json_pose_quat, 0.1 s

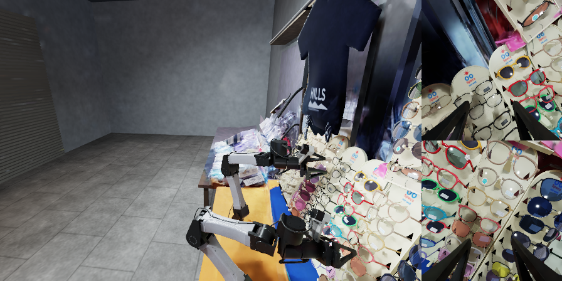R 302 -248 359, 98 18 -5, 18 -88 45, 69. L 335 53 502, 96 -25 9, -18 -86 -49, 73. Camera -38 -795 860, -12 95 -30, 99 12 0
{"right": {"position": [0.302, -0.248, 0.359], "rotation": [0.097, 0.687, 0.230, 0.682], "gripper": 0.069}, "left": {"position": [0.335, 0.053, 0.502], "rotation": [0.094, -0.627, 0.251, -0.731], "gripper": 0.073}}

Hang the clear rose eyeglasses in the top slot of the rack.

{"right": {"position": [0.299, -0.246, 0.354], "rotation": [0.085, 0.694, 0.234, 0.675]}, "left": {"rotation": [0.094, -0.627, 0.252, -0.731], "gripper": 0.072}}
